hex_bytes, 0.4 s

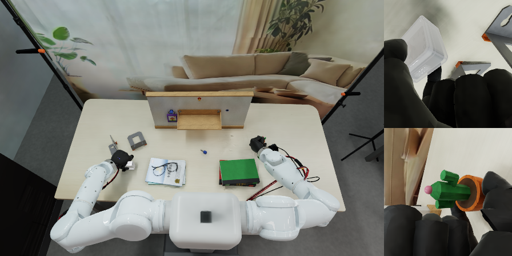R 391 1229 662, 53 68 51, 68 0 -73, 38, tips -12 -128 196, -10 -175 193, -20 -127 109, -5 -129 101, 11 -124 92. L -393 1234 519, 27 96 -1, 3 0 100, 33, tips -28 115 191, -28 156 186, -34 122 110, -15 126 104, -3 128 97. Camera 1277, -2 85 52, 100 2 0

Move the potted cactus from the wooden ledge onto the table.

800800800800800800B078008008008008008008008008008008008008008008008528177E37F17F88027227A078F8167B685A831800800800800800800800800800
